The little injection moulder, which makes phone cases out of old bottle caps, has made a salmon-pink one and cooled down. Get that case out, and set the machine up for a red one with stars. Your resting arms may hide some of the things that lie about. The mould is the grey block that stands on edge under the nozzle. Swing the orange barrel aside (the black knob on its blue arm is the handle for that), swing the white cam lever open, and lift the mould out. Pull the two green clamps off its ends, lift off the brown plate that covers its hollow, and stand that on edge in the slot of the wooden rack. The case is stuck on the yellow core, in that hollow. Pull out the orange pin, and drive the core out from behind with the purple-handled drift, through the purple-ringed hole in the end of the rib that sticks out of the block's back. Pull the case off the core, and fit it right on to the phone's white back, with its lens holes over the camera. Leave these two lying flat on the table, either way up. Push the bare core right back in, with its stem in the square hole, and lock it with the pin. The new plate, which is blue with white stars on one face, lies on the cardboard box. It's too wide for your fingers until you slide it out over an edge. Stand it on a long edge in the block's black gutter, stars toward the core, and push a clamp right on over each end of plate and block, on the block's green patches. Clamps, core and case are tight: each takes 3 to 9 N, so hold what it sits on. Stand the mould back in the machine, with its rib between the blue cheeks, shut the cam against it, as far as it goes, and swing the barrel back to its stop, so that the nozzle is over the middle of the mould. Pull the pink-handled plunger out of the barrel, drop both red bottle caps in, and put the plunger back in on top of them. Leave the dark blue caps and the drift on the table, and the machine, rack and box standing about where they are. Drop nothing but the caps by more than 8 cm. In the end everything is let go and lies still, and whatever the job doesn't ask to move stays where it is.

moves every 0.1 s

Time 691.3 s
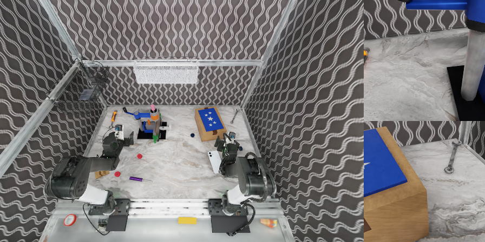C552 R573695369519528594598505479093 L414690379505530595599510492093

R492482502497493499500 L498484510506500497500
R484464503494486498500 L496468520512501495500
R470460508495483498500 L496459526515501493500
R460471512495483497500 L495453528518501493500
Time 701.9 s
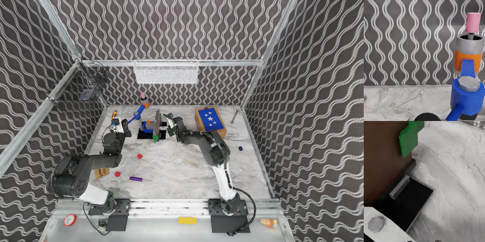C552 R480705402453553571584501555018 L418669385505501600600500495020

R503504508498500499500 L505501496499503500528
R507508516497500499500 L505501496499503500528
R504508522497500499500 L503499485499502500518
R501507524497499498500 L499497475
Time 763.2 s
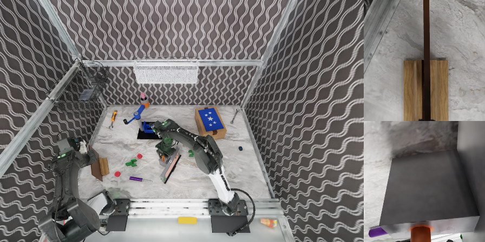C552 R474700334475592469579500439034 L378688332483590541591498542004

R500492501502502502500 L499507503
R500495501 L500507502501501500497
L500507502
L500506502
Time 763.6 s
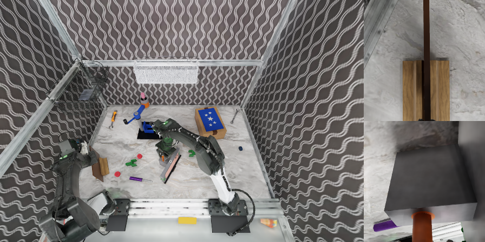C552 R474698334473592470578503438034 L378691332483589541591498542004

R501502500500500499474 L501503502
R501502500500500499474 L501501502
R501502500500500499487 L501501501
R501502500
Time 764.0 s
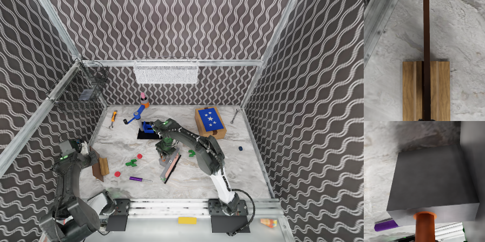C552 R474698335473592471578503438014 L378691332482589542591498542004

R502502500 L501501502
R501501500 L501501501
R501501500499499499504 L501501501
R501501500
L501501501
hold
R501502500
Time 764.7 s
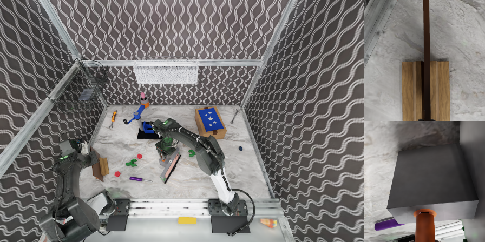C552 R474698334473592471578503438014 L378691332483589542591498541004

R501503499
R501504499
R501504499
R501504500
R501504499
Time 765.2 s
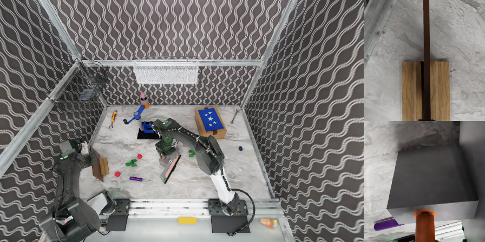C552 R474698335473592470578503438014 L378691332483589542591498541004

R501503499
hold
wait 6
R502487499 L501501501500500500540
R502473498 L501501501500500500540
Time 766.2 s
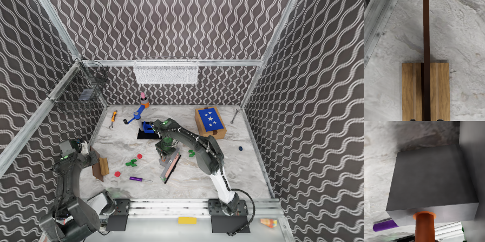C552 R474697334474592470579502438014 L377691333482589543591498541029

R503465499501500499500 L501500500499500499528
R504463499502499499500 L501500498
R507460501510496498500 L501479496
R511456504517493497500 L502458495498501499500
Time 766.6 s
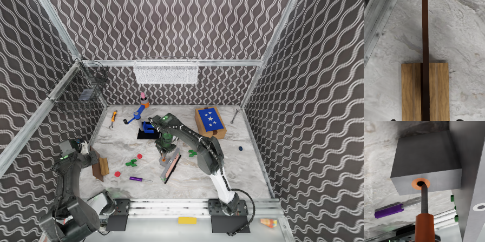C552 R475688334477593471579501439013 L378689333483589543591498541043

R516454507524490497500 L508457495498507500500
R521450509528489499500 L516472493496513500500
R532458513529489500500 L523497486493517498500
R541470516528490500500 L526504485493520499500
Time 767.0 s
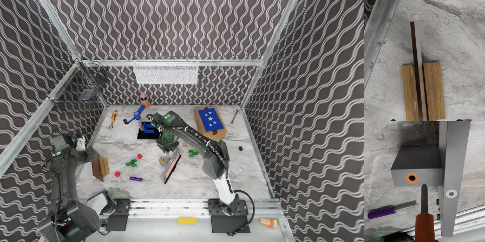C552 R483679334484598487586507449014 L380680333486589544595499531043

R537484517524492499500 L522500489495519500500
R533494522523493501500 L521501490496518500500
R531499527523493502500 L520503491496517500500
R535501527524493503500 L520503491496518500500
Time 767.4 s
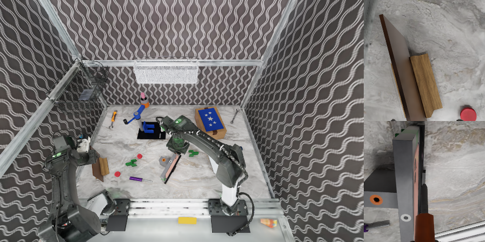C552 R495681334490599497590507457014 L384680331492590544599501517043

R525494526522494504500 L517503491497515500500
R523492527523494505500 L517505491496515500500
R524494528524493505500 L519506490496515500500
R532499527524493503500 L520506490496517500500
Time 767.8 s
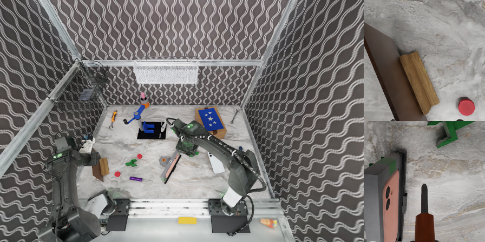C552 R508685337492599509593511464014 L388681330497590543600503501043

R525495526522494504500 L517505490496514499500
R523493529524493504500 L517506490496514499500
R524495529524492504500 L519507491496515499500
R532498528525492503500 L521508490496517500500
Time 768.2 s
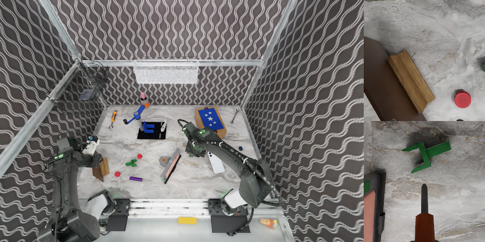C552 R518688339491598518594514470014 L391682329501591542599504489043

R523493527523494503500 L518507490497514499500
R521491529524493503500 L517507490497514499500
R523491532525492503500 L518508490496514499500
R532495531526492502500 L520509490496516500500
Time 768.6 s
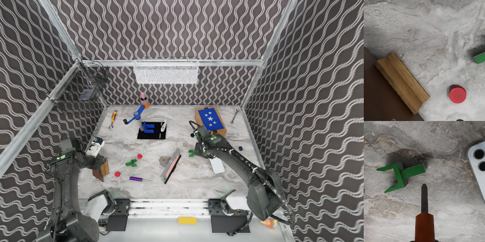C552 R529692341491596528596516477014 L395683328505591541597505476043

R525491529524493502500 L517508490496514499500
R521489530525491502500 L517508490496514499500
R522490532526490502500 L517509490496514499500
R530493532526490501500 L520511489496516499500
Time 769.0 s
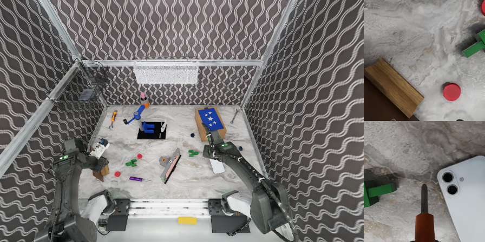C552 R543697343491592539597517484014 L399685326510592538592507461043

R523488530524492501500 L517509489496513499500
R521485532526490501500 L517509489496514499500
R523485534528489501500 L517509489496515499500
R531488533529489500500 L519511488496516499500
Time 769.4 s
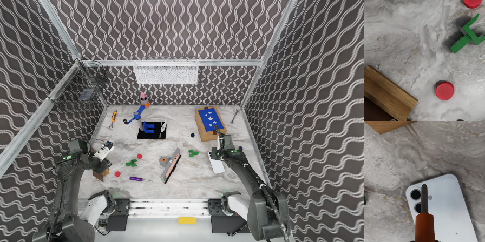C552 R554701345489587548598518490014 L403688325513593535586507449043

R524485532526490499500 L517509489496513499500
R522482534528488498500 L517509489496514499500
R526480535530487497500 L517509489496514499500
R534485533530488497500 L518510488496516499500
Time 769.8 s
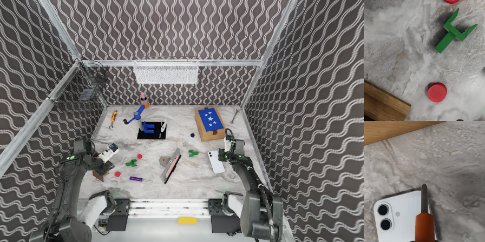C552 R564705347487580558598519496014 L407690324517593531578507437043

R527484531527489496500 L516509489496513499500
R525483532529486495500 L517509489496515499500
R529483533532485493500 L520511488496517500500
R530483531531487493500 L519511488496516500500
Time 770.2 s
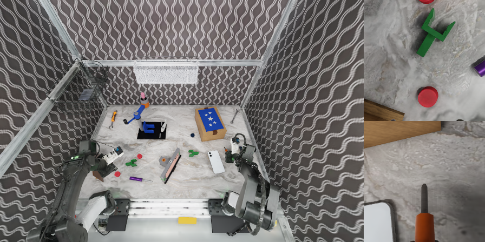C552 R574710349483573567598520504014 L411693322520594527567507426043

R527484529533486491500 L520512488495519500500
R522481530538483489500 L520512488495521500500
R519483527540483488500 L523514487495524501500
R519483524541484487500 L525515486495525501500
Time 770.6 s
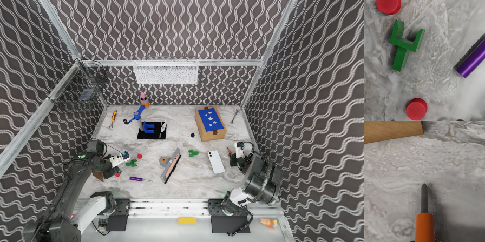C552 R580716351478562575597519513014 L417696320523595521552506415043

R512472525536487487500 L525514486495525501500
R509464524529490487500 L523514487495525501500
R506464519521493488500 L522514486495525502500
R504469515517495490500 L522513486495525502500
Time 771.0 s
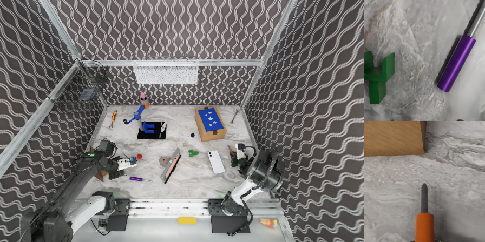C552 R582715354474548584597511524013 L425700318526596511527504404043

R504473512514496492500 L514509488496517502500
R504475511513497493500 L512508489495515502500
R503479509511497494500 L510508488495515502500
R504482507508498495500 L511509487495516502500
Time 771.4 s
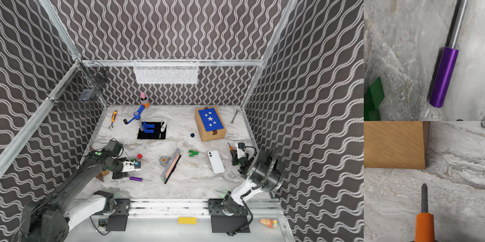C552 R582711356473542587596505527014 L431702316527596504505503400043

R503487505506499496500 L507506489496511502500
R503492503503500498500 L505505490496509502500
R503497502 L504506489495508502500
R502501501 L505506488495509503500
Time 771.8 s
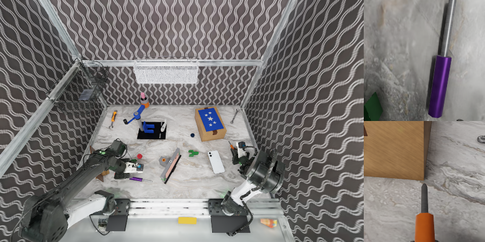C552 R582708357473539588596501529014 L433703315526596501497502400043

R502501501 L505506488495509503500
R502501501 L505505488495509503500
R502501501 L502505489495507503500
R502501501 L500503491496505503500
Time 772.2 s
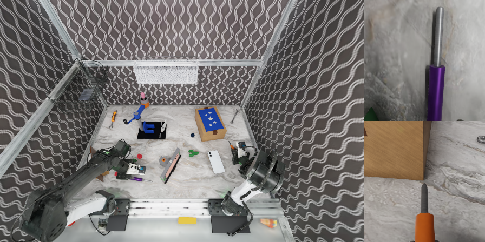C552 R583708357473539588596501529014 L436705314526597498487501401043

L498502492496503502500
L497501492496502502500
L496501492496501502500
R500502499 L496500492496500502500
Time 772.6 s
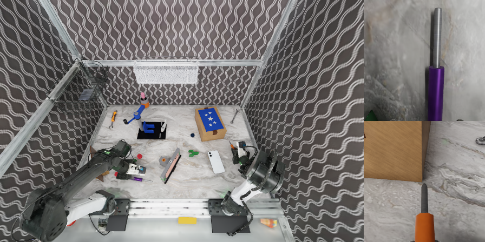C552 R583708357473538588596500529014 L436705314526597497485501401043

R500502499 L496500492496500502500
R500502499 L497501492496500502500
R500502499 L497500494497500502500
L498500496
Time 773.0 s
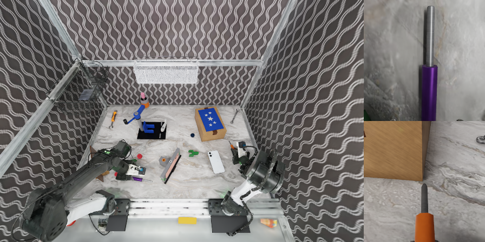C552 R583708357473539588596501529014 L435705312525597495485498401043

L499499498
hold
hold
L501499502
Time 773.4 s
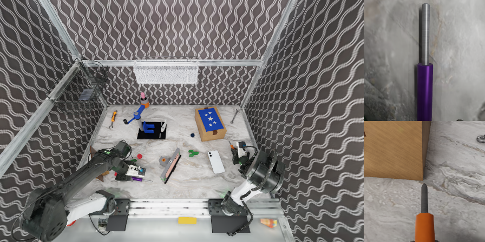C552 R583708357473539588596501529014 L435705311524597493485497401043

L501499502
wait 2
R500507500501500499500 L500508499
R501514501 L500517497499501500500
R500522500 L501522497
R499523500 L501525496
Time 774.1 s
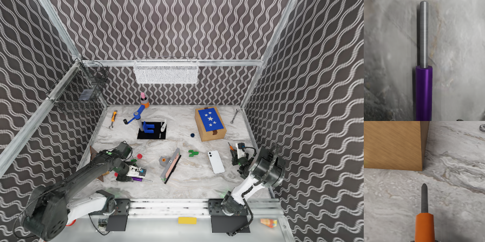C552 R583714357473540587596503528014 L435709311523597492484496401043

R499512501502500498500 L502523498
R499503501503500497500 L503522500501499499500
R499496501503500497500 L504520503502499499500
R497498500 L505517506503500499500
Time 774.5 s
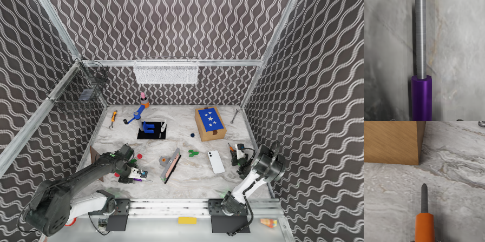C552 R584716357475540588596501527014 L436714311523597492483496402043

R496500498501499500533 L503518505
R496500498501499500533 L501520502501500499500
R498486494500500501520 L499516498
R499472491 L500510499
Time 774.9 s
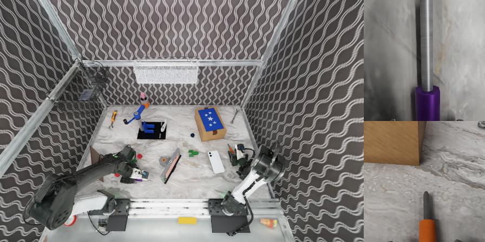C552 R584714357475539589596500527045 L436718312523597493483497402043

R500469491 L500505499
R494470491496501502500 L499505498
R483481488490500506500 L499505497
R470488488483503507500 L499505496
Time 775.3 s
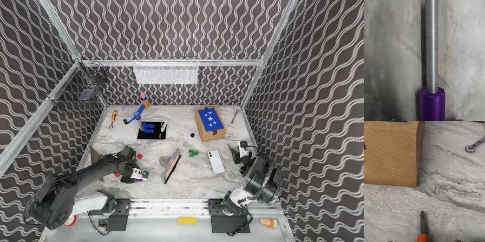C552 R583701355478538590597497525045 L437719312524597494482498402043

R461495489479506507500 L499504496
R467506490479508508500 L499503498
R470511488475512508500 L500501499500500500466
R471512487473514507500 L500500499500500500466
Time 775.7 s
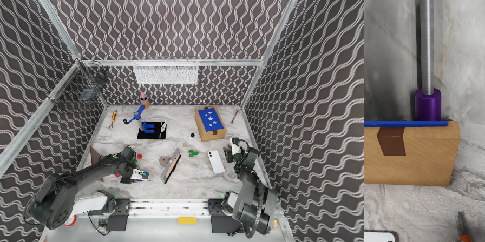C552 R569699354477551583597504524045 L436720311524597494482498402023

R477505490478513505500 L500500499500500500481
R478499492479514503500 L500500499500500500493
R478500490477517503500 L500500499500500500493
R480499491480514502500 L500500499500500500493
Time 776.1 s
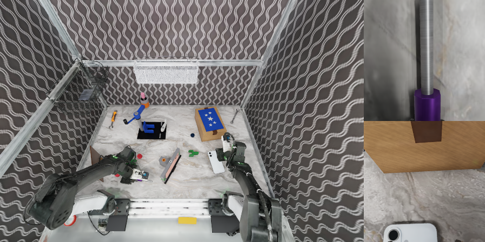C552 R559699353480564574598511517045 L436720311524597494482498402017

R481495491481515501500 L499485502
R483496490481517500500 L499470504500501500490
R481494492482514500500 L499464506
R476495491481514501500 L502463519501505499490
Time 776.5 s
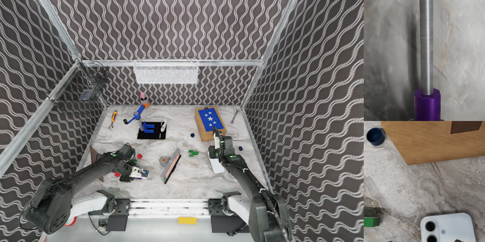C552 R548697351483575564598515509045 L437714313524597495482499402017

R475496489479516500500 L501470525498507500490
R480496490482514500500 L501479521497507501490
R481495489483513500500 L502483527498509500490
R483496488483514499500 L503485530498511500490
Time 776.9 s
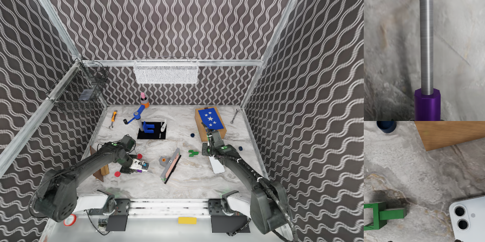C552 R538696350487586550598517496045 L438707322522597492477497403017

R478494488482513499500 L503485538499512499490
R474493489482511500500 L505487543501513499490
R477493488481512499500 L504490542501514499490
R477494486481512499500 L504492542500514499490
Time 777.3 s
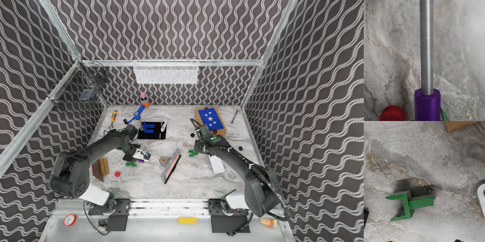C552 R527694350488592536597518486045 L440705336521597490466498406017

R487496486485509498500 L502494528500510499490
R486495485485509498500 L502498527500509499490
R482494484483509499500 L503503528499509499490
R474492486482508499500 L504506536499509499490
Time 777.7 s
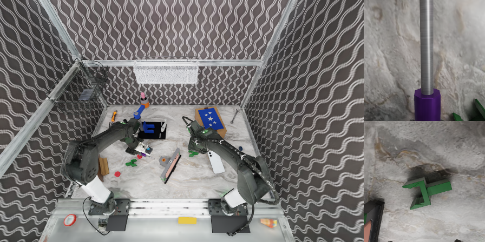C552 R520693349490596525596516477045 L441706346521597489459498409017

R468492484479509500500 L510508523500508499490
R467492480476510500500 L515508505499507499490
R476493480479509499500 L515505496499506499490
R477493478478509499500 L512503497499504499490
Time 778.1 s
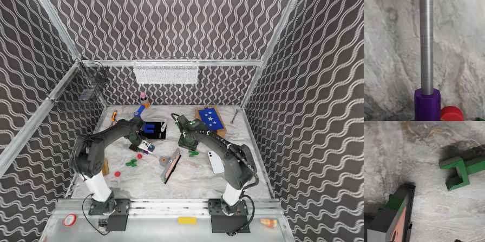C552 R508691349488599512594515469045 L444708350520597488454498411017

R479492476478509498500 L506503498
R477491479479508498500 L502501499
R486495479483506497500 L502501499
R492496479484505497500 L502501499
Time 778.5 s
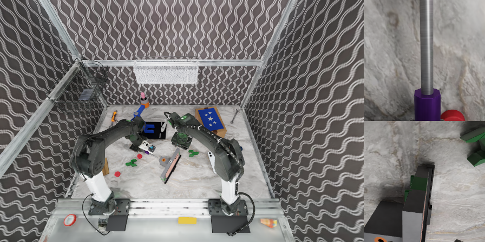C552 R498689347486599498591512460045 L445708350520597487453498412017

R495495481485504497500 L502501499
R493494484487503497500 L502501499
R493495484488503497500 L502500499
R495496483488502497500 L502499499
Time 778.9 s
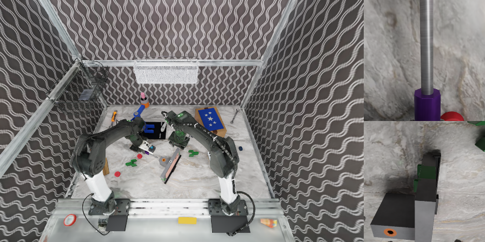C552 R495688346485599492589510456045 L445709350520597486453497412017

R497496484489502497500 L502498500
R497496486490502497500 L501498500
R497496485490502496500
R497496485490501496500
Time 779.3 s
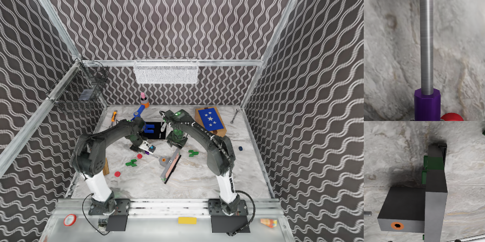C552 R492688346484598488588509454045 L445709349521597486453497412017

R501497486491501496500
R505498486492500496500
R507498486493500496500
R506498488494500496500
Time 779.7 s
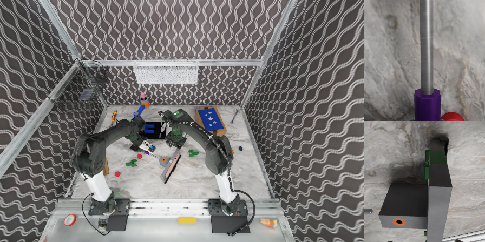C552 R491687345484598485588507453045 L445709350521597486453497412017

R506498489495500496500
R505499490495500497500
R504500491496500497500
R503500494497500498500
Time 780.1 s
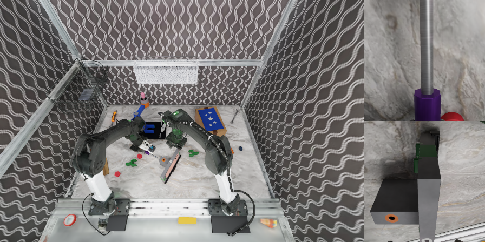C552 R492687343487597482588503453045 L445709350521597486453497412017

R502500497
hold
hold
hold
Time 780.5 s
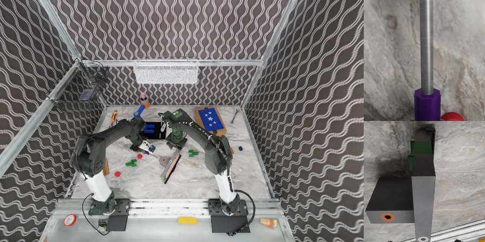C552 R492687342488597480588502453045 L445709350521597486453497412017

hold
R499510502 L504500499
R499520502 L508500497
R499523502 L511500495
R500522502501500501500 L511500495
R499519503 L507500497
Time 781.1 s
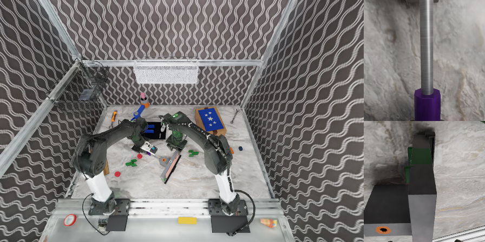C552 R492693342488597480588501453045 L448709348520597485451497413016

R500520502 L503500499
R500514502
R499506503
R499501503
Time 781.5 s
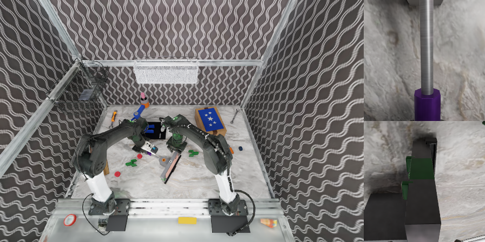C552 R492697342488597480588501453045 L449709348520597485452497412017

hold
hold
hold
R501498500501500500464 L501498500
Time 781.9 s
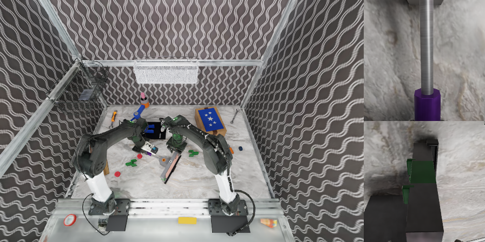C552 R492698342488597480588501453037 L449709348520597485453497412017

R500496501501500501464 L501498500
R500495501501500501481 L500498500
R501496501501500500492 L500498500
R500496500501500500492
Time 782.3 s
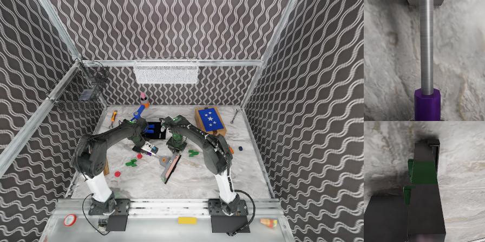C552 R492698342488597480588501453018 L449709348521597486453497412017

R500496500501500500492
R500496501 L503500499
R501496501 L507500497
R501496501 L510500495
R500496501 L511499494500500499490
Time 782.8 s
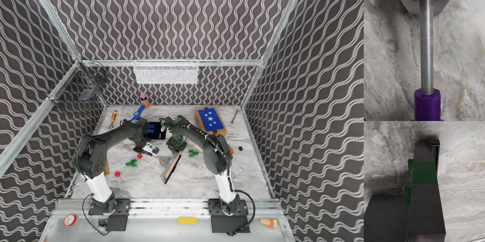C552 R492698342488597480588501453018 L451709347520597486452497412016

R497498503502500502490 L513498493499500497490
R493500505503499503490 L516498492498500496490
R491501507503499503490 L518498490497500495490
R489504509504499504490 L522498488497500494490
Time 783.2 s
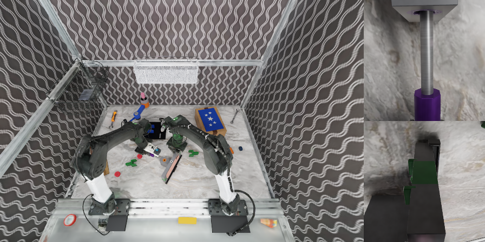C552 R493698342489597480588501453018 L453708346521597486452498412017

R489504509503500504490 L524498487497501495490
R488505509503500505490 L527498487497501495490
R486505510503500505490 L529498486498501495490
R484506511504501506490 L529498486498501495490
